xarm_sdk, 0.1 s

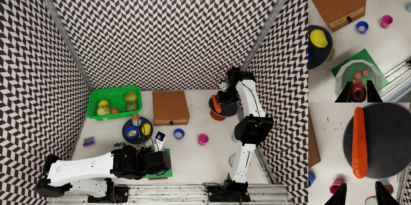R 444 -344 198, 18 1 -98, -1 -100 -1, 44. L 120 55 250, 54 -32 -78, -51 -86 0, 21. Camera -111 55 892, 63 1 -77, 0 -100 -2
right.set_servo_cartesian([443.9, -344.2, 198.5, -179.5, -10.2, -0.6])
right.set_gripper_position(402)
left.set_servo_cartesian([119.6, 54.8, 250.1, 179.8, -39.0, -30.5])
left.set_gripper_position(193)

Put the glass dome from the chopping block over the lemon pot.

right.set_servo_cartesian([444.0, -344.1, 198.3, -179.5, -10.2, -0.6])
right.set_gripper_position(399)
left.set_servo_cartesian([120.6, 54.9, 255.9, 179.7, -39.5, -30.2])
left.set_gripper_position(0)
